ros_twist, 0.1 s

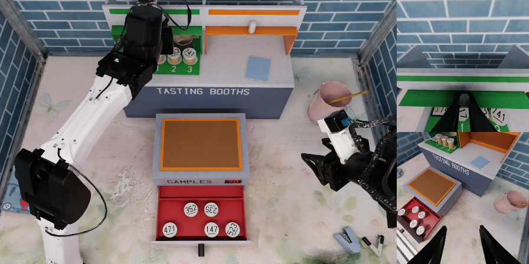R 266 -250 261, 63 44 -64, 57 -82 0, 58. L 582 113 303, 92 -1 -38, -1 -100 0, 15. Camera 2 -4 867, 45 1 -89, 1 -100 -1

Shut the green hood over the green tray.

right_twist: {linear: {x: 0.000, y: 0.000, z: 0.000}, angular: {x: 0.00, y: 0.00, z: 0.00}}
right_gripper: {position: 0.058}
left_twist: {linear: {x: -0.100, y: -0.001, z: -0.028}, angular: {x: -0.06, y: -0.18, z: 0.01}}
left_gripper: {position: 0.011}
